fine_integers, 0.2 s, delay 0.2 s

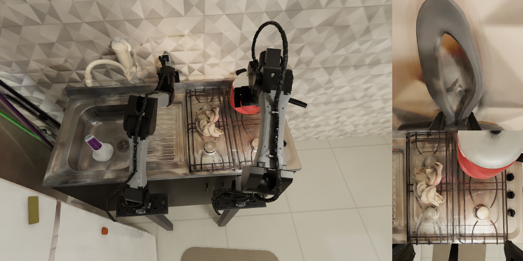R 274 -237 344, 45 2 -89, 1 -100 -2, 93. L 645 74 178, 98 0 -19, 1 -100 2, 25. Camera -186 -29 945, 50 -1 -86, -6 -100 -2
27377,-23715,34447,-30359,-36,-7251,9320,64498,7403,17812,24185,245,19890,2544

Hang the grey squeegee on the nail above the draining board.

27371,-23702,34452,-30356,-44,-7250,9320,64331,7047,15501,24565,182,19506,0
